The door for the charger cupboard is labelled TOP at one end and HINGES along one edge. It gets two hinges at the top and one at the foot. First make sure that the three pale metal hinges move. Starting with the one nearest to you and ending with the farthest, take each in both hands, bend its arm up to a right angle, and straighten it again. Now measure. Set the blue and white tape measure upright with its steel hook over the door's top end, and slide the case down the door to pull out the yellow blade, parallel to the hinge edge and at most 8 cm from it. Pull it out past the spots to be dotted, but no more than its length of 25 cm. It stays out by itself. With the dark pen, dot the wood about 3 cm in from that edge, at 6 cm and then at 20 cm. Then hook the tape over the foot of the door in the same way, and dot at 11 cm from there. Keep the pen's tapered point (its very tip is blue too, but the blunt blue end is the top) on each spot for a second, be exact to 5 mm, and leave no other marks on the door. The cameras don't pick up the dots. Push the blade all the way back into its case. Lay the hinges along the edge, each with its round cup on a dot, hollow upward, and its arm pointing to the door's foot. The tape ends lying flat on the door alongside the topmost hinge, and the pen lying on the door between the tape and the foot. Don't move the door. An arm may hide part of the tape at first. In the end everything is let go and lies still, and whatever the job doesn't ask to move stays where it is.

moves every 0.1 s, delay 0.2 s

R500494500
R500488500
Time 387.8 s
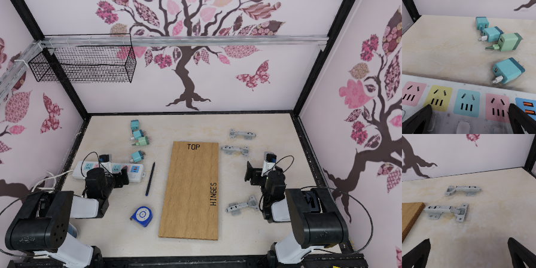C551 R558707373495528596599512501094 L404716371494546588600498508094

R500473501
R499460502501500499500
R495469505497497495500
R492487505492494491500
R484516502483488483500
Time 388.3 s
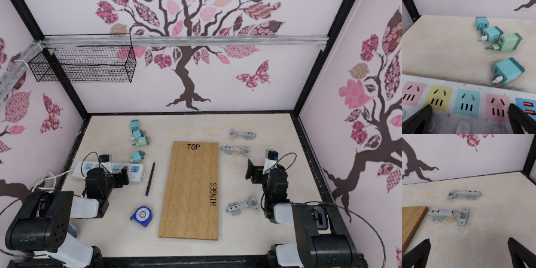C551 R558696373495526596599512502094 L404716371494546588600498508094

R478530499478483476500
R473529496477477472500
R472528493477474470500
R473528487477471469500
R473528481476469470500
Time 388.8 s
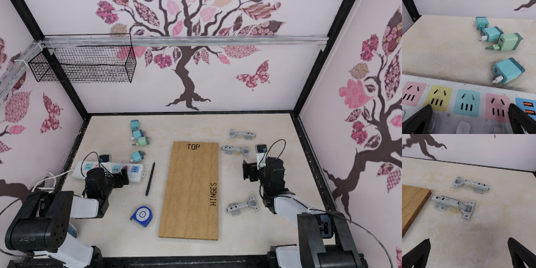C551 R551703373488549586597488520094 L404716371494546588600498508094

R475525475476466471480
R476522470477465472480
R478518465477463474463
R479517460477461476473
R482512456476460478481
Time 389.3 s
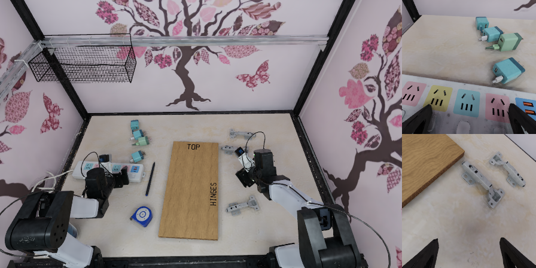C551 R541710367481575563573468561061 L404716371494546588600498508094

R483509452476459480494
R485504447476458482500
R487500444476457483500
R491496440475457485500
R493492438474457487500
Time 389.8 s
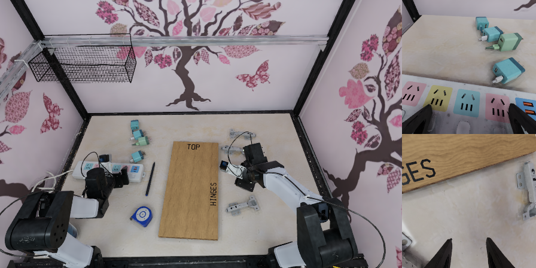C551 R535711356478591536532471590043 L404716371494546588600498508094

R497490441475462490500
R499490445477467493500
R501495455481476495500
R501499465485484497500
R500505474489490498500
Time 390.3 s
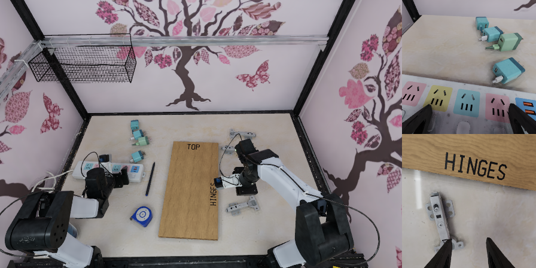C551 R532707340482598505483492598043 L404716371494546588600498508094

R498508481492494499500
R498509484493496500500
R499509484492498500500
R500507486493498500500
R500505487493498500500
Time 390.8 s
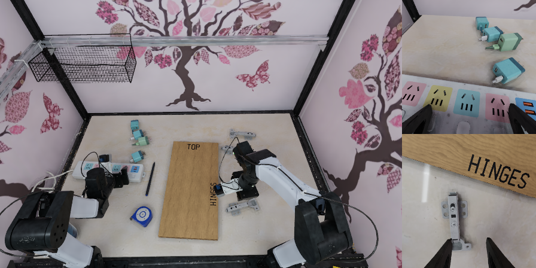C551 R531709337483599500476496597043 L404716371494546588600498508094

R500504486493498500500
R500504486493499499500
R500503486493499499500
R500503486493499499500
R501503486493499499500
R501503486494499499500
R501503486494499499500
R501503486494499499500
R501502486493499499500
R501502486493499499500
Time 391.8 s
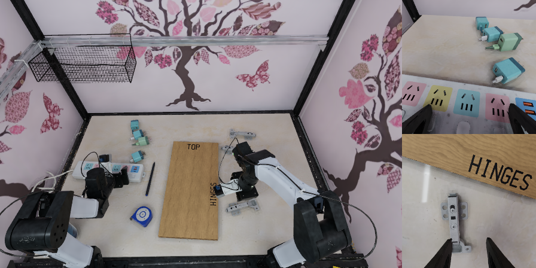C551 R531710337483599500476496597043 L404716371494546588600498508094

R501502487494499500500
R501502488494499500500
R501502488494499500500
R501502488494499499500
R501502488494499499500
R501502488494499499500
R501502488494499499500
R501502488494499499500
R501502490495500500500
R501501493497500500500
R501500496
R501500497
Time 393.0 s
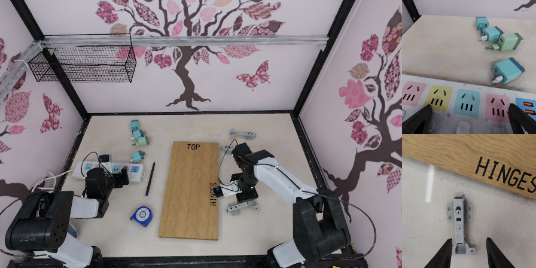C551 R531710335484599496475500597043 L404716371494546588600498508094

R501500497
R500500498
R500500498
R501503495499500501500
R502506493499500502500
R502513490499500503500
R501517491501500504500
R497520496503500504500
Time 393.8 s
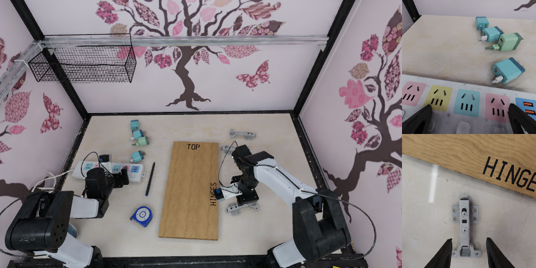C551 R531713332484598492474504597043 L404716371494546588600498508094

R494522502505500504500
R491521508506501504500
R491521509505501503500
R492516508504501503500
R493511508504501502500
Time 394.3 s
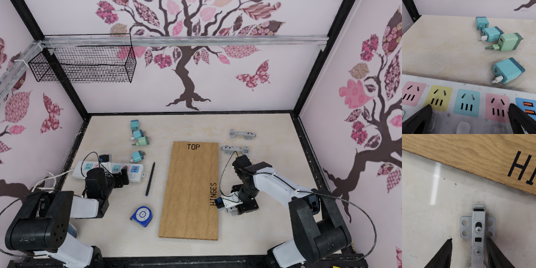C551 R531722328482598492474503596043 L404716371494546588600498508094

R495504507503501502500
R496502506503501502500
R498501504
R498501503
R498501503
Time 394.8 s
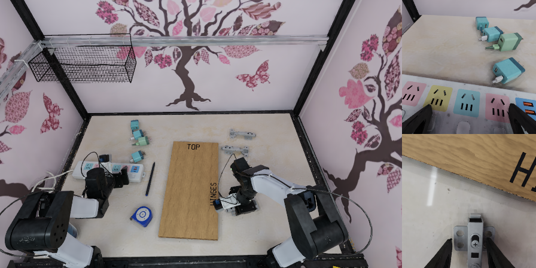C551 R530725329481598493473501596043 L404716371494546588600498508094

R498501503
R499501502
R499501502
R499501501
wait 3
R499501501500502500460
R499501501500502500460
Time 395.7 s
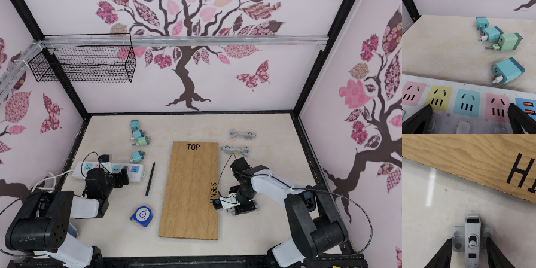C551 R530725330480598494473501596043 L404716371494546588600498508094

R500501500500501500480
R501501500500501500485
R501501499500501500485
R501501499499501500485
R501501499
R501501499
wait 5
R501496500 L500495500
R500491500500500500490 L500489500
R500479499 L500469500
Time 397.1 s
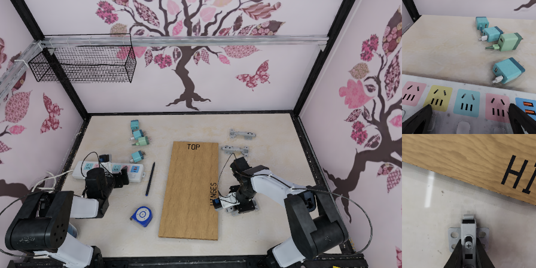C551 R529725330480598495474499597016 L404716371494547588600498508094

R500467499 L500448502
R498465503 L507440505504500497500
R496469507503502502490 L514448504503501494500
R491476509501508505490 L533473499502503484500
R485479512499513507490 L550486497503504476500
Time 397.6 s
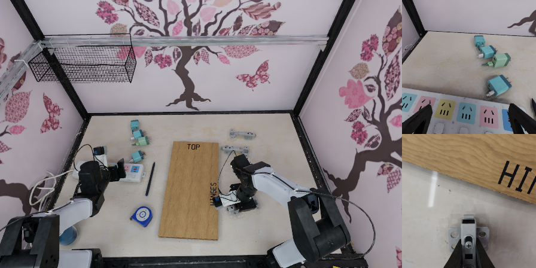C551 R529719330479598494475501597016 L406697372495540591600496507094

R474475521497521513490 L564484495506506467500
R464472528495528517490 L569477492509506460500
R459470531491533520490 L567471487510505456500
R456467532488535522490 L565466484510505453500
R454463534486535524490 L561463479508506452500
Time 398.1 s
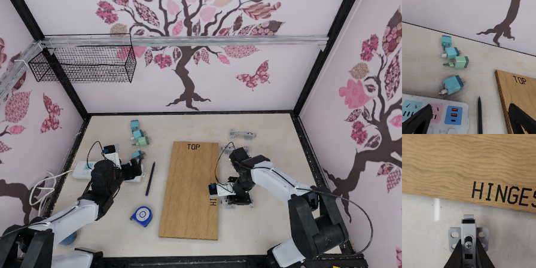C551 R521713335466594492500508600016 L432694368520536591592461496094

R454460534484534525490 L558461476506507451500
R455457534481533525490 L554460471503509451500
R456454533479532526490 L551459468500510451500
R457451533477530526490 L546460464497512452500
R459448532475528526490 L543460461495513453500
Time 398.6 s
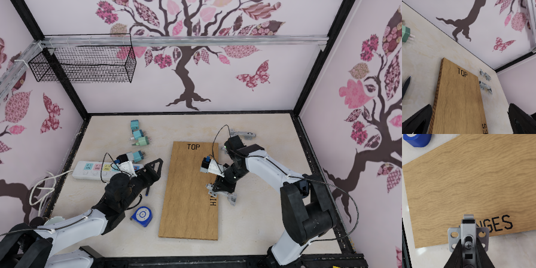C551 R506705345442581491535535587016 L457687357547518587557419486094

R460446531473525526490 L538462458492514454500
R462444530471523527490 L534463456490516454500
R465442527469520526490 L527464458489515458500
R468440525467517526490 L522466460489515461500
R471437524466513525490 L513470471491511469500
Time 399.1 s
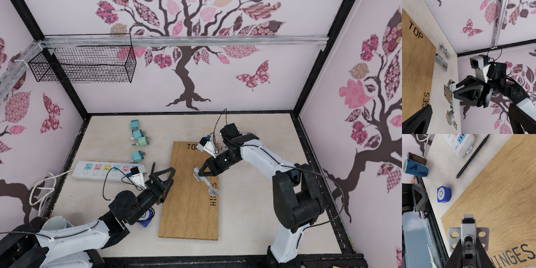C551 R493693354421560488547572551016 L475678339568500574508401493094

R474437521466510525490 L507474480494508476500
R480441517470507522490 L504480493497503484500
R484446513474504520490 L505484499499502489500
R489455510483501516490 L507489505501501493500
R493462508491500513490 L510490509501500495500
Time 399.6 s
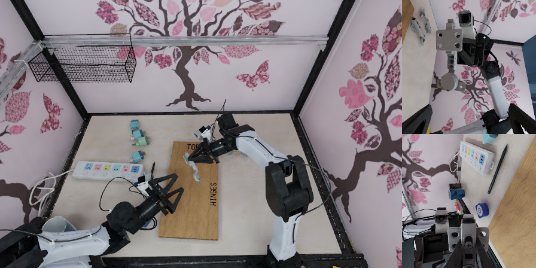C551 R484680361408536482535593505016 L479673332573490567483401504094

R496469506498499510490 L510486508503500494500
R498472505503499508490 L508480506504500493500
R499474505505498508490 L504479504504500493500
R499475506507498508490 L503480502504500494500
R499476506507498507490 L502481502504500494500
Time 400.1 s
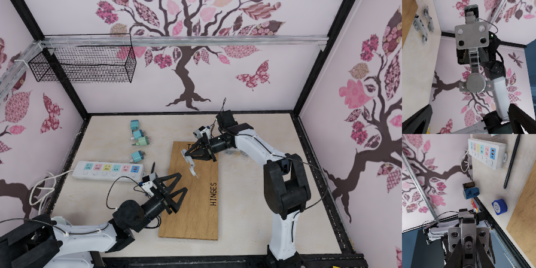C551 R483677362406528479531595491016 L482676334573492567484402506094

R499477505507498507490 L502482502504500495500
R499478504507498507490 L502483502504500495500
R499478504507498507490 L502484502503500495500
R499478504507499506490 L502484502503500495500
R499478504507499506490 L502484502503500496500
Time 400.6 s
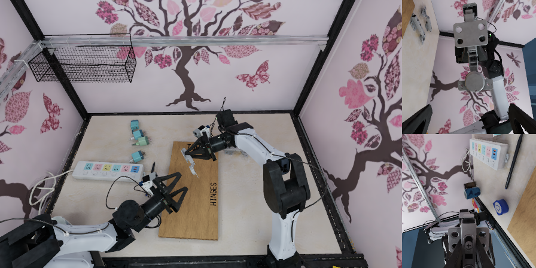C551 R483676362406528479530595491016 L482675334573491567483402505094

R500478504507499506490 L502484502503500496500
R499478504508498507490 L502484502503500496500
R499478504508498507490 L502484502503500496500
R499478504508498507490 L502484502503500496500
R500478504508498507490 L502487501503500496500
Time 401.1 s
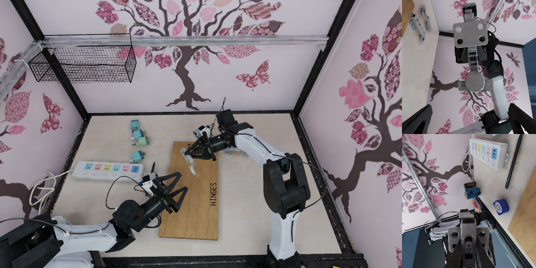C551 R483676362406528479530595490016 L482674334573490567482402505094

R500478504508498507490 L500491500502500497500
R500478504508498507490 L500495500
R499478504508498506490 L500497500
R499479504508498506490 L500497500
R500481503507499506490 L500497500
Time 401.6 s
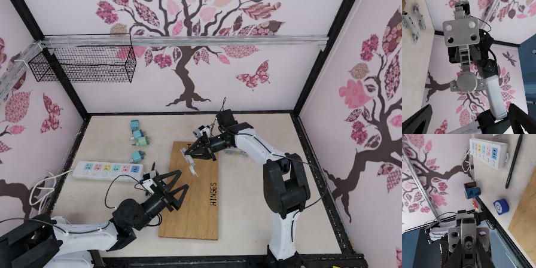C551 R483675362406527479529595491016 L483671335573487567480402503094

R500485502506499505490 L500497500
R500486502505499505490 L500497500
R500487501505499504490 L500497500
R500487501505499504490 L500497500
R500487501505499504490 L500497500
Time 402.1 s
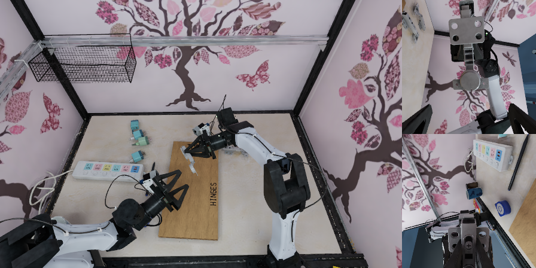C551 R482674363406526479528596493016 L483671335573487567479402503094

R500487501505499504490 L500497500
R500487501505499504490 L500498500
R500487501505499504490
R500488501505499504490
R501489501504499503490
R500490500504500502490
R500491500503500501490
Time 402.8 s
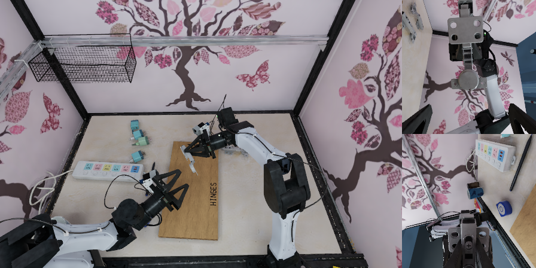C551 R482673363405524479526596494016 L483670335573485567478402503094

R500492500503500501490
R500492500
R500492499
R500496500501500501490 L503500502499499501500
R500500500500500500490 L506499504497498501500
L512498510495497501500
L517501514493496502500
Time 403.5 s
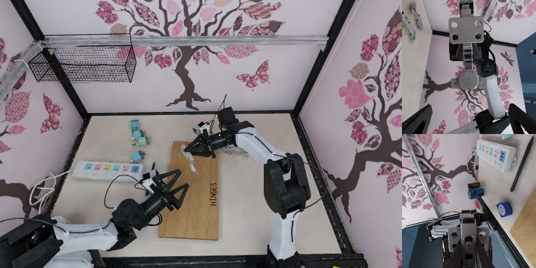C551 R482673363405524479525597495016 L483669335572484568477403502094

L521506517493496503500
L521509519494497504500
L518510518495498504500
L516508516496499504500
L511507511497500503500
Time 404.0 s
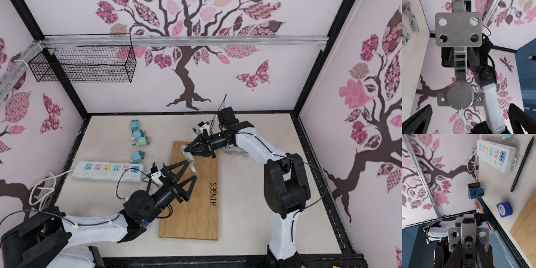C551 R482673363405524479525597495016 L491667342569487571476403505094

L507507508498500503500
L502508505498500503500
L501507503498500503500
L500506502
L500506502
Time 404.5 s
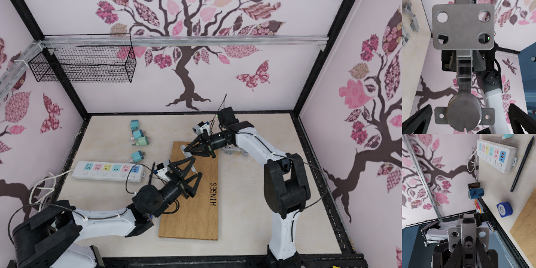C551 R482673363405524479525597495016 L494667345569488571477403506094

L500506501
L500506501
L500506501499500502460
L500506501499500502460
L500506501499500502460
L499502502499500501460
L499502502499499501460
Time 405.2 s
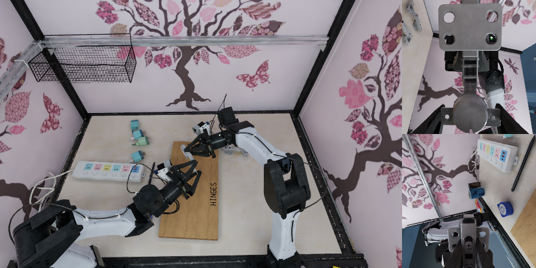C551 R482672363405523479525597495016 L495668344570489571478403507062

L499502502499499501460
L498502502
L499502502
L499502502
L499502502
L499502502
L499502502
L499502501
L499502501
L499502501
L499502501
L499502501
L499502501
L499502501
L499502501
L499502501
L499502501
L499502501
L499502501
L499502501
L499502501
L499502501
L499502501
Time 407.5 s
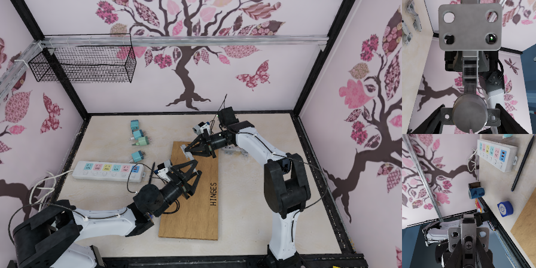C551 R483672363405523479525597494016 L495668344570490571478403508062

L499502501
L499502501
L499502501
R501500501501502500490 L499502501
R502500502501503500490 L499502501500497501490
R504500502502507499490 L500501501499493501490
R505497502504510499490 L500500502498489501490
R507495503505515499490 L500498503498484501490
R508493507506518499490 L498497506497480501490
R509493509507522499490 L496499509497475502490
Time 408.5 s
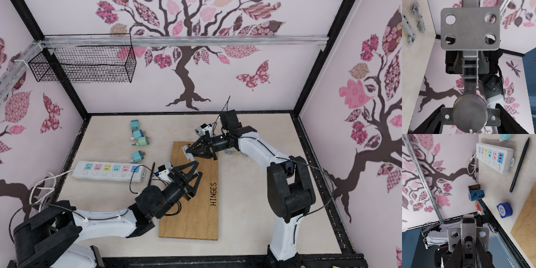C551 R485673363404524486525597493016 L496669344567493574479403510062

R509494510508524499490 L495499511496472502490
R510494510508526499490 L495500512496470503490
R510494508508526500490 L494501512495469503490
R509495506508525500490 L493501511496469504490
R508496503508525500490 L492501509496469504490
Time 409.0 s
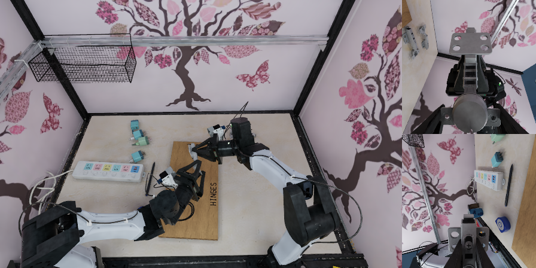C551 R490671364405526514526596493016 L498668345547498588478403510062

R506496501507522500490 L491501507496471504490
R506497499506520501490 L491502505496473504490
R504499498504517501490 L492502504496477504490
R503501497503514501490 L493503503497480504490
R502502497502510500490 L493504501498484503490
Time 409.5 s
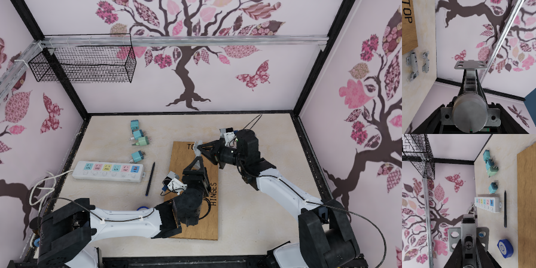C551 R495669365416524549525597495016 L498667349514505599477403508062

R501503496501506500490 L494504500499488503490
R499505496 L495504498499491503490
R499505496 L496504498500493503490
R498503496 L496503499501494503490
R497503497 L495502499501494503490
